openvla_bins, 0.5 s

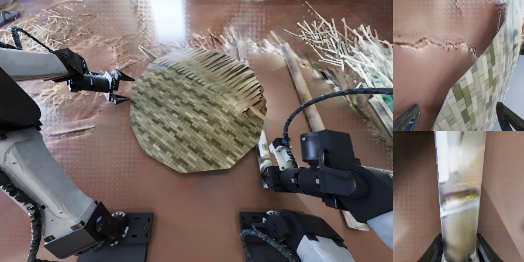R 247 154 389, -1 30 95, 100 4 0, 40. L -313 -194 543, 59 -12 80, 49 -73 -47, 93. Camera 451, 0 -44 -90

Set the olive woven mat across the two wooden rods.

117 128 128 127 134 132 0 128 128 128 128 128 128 255
